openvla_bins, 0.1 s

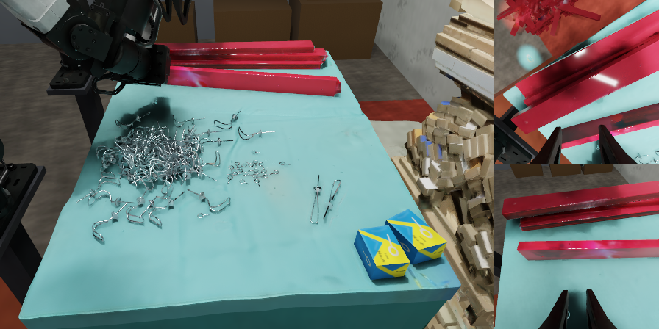R -174 -180 721, 15 -7 99, 98 10 -14, 18. L -158 -326 821, 3 72 69, 90 28 -33, 37. Camera 391, 0 -77 -64

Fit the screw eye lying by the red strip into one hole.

128 129 128 127 128 129 52 128 128 128 128 128 128 99
